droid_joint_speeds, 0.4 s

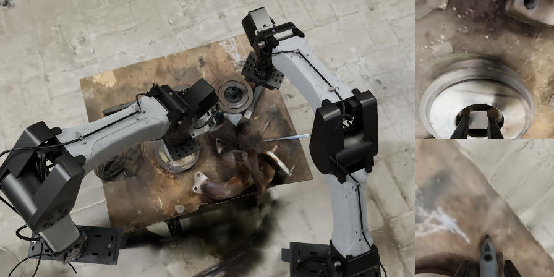R joints 25 138 116 -61 7 43, 457 -120 30, 16 -5 -99, -33 -94 0, 33. L joints -42 108 74 -55 0 18, 251 80 50, 1 -1 -100, -87 -50 0, 20. Camera 30 5 844, 29 1 -96, 7 -100 1

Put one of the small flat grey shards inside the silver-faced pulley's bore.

[-0.01, 0.03, -0.04, 0.07, 0.00, -0.01, 0.65, -0.01, 0.00, -0.01, 0.02, -0.01, -0.02, 0.65]
